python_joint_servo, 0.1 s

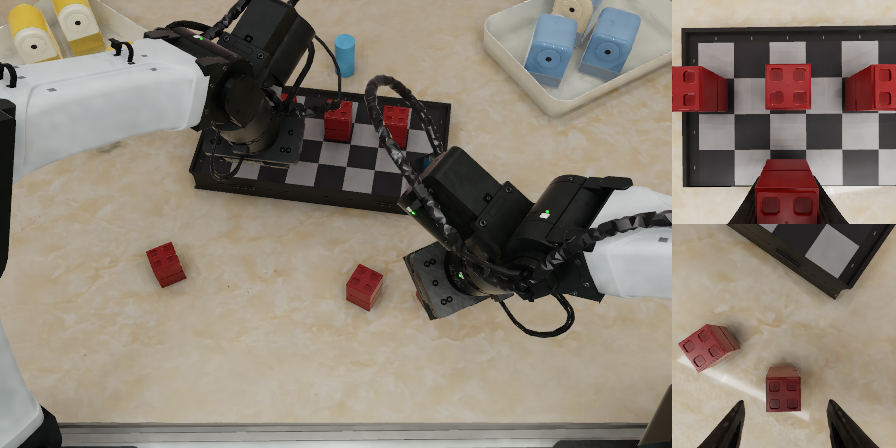R joints 52 75 41 -33 12 25, 200 -106 74, 39 17 -90, 42 -91 1, 56. L joints -35 105 73 -35 -10 -23, 365 88 84, 43 -7 -90, -17 -99 0, 31. Camera -127 3 713, 52 1 -85, -1 -100 -1
right.servo_j([0.915, 1.317, 0.716, -0.583, 0.213, 0.434])
right.gripper.move(0.056)
left.servo_j([-0.602, 1.835, 1.275, -0.604, -0.178, -0.407])
left.gripper.move(0.031)

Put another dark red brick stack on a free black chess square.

right.servo_j([0.914, 1.325, 0.703, -0.562, 0.210, 0.427])
right.gripper.move(0.080)
left.servo_j([-0.603, 1.836, 1.268, -0.601, -0.173, -0.406])
left.gripper.move(0.026)
